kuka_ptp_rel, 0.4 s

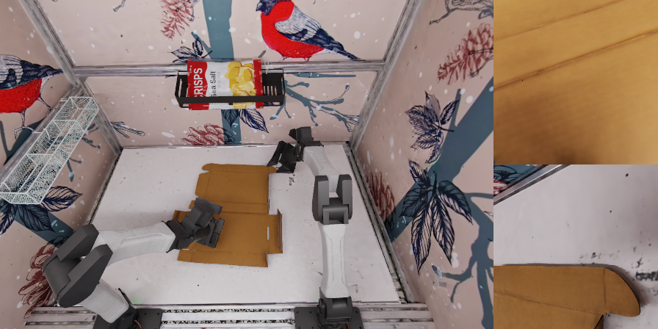R joints 2 139 119 -37 -32 26, 546 -176 69, 44 55 -71, -7 -76 -64, 54. L joints -44 92 45 -6 -11 -15, 267 78 15, 55 -26 -79, -43 -90 1, 60. Camera -127 -76 887, 65 1 -76, 0 -100 -2

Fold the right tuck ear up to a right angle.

R: PTP_REL {A1 -0.33, A2 0.97, A3 -0.66, A4 5.28, A5 1.52, A6 1.53}
R: GRIP(54.2)
L: PTP_REL {A1 -0.08, A2 0.08, A3 0.09, A4 -0.02, A5 -0.05, A6 -0.07}
L: GRIP(59.8)
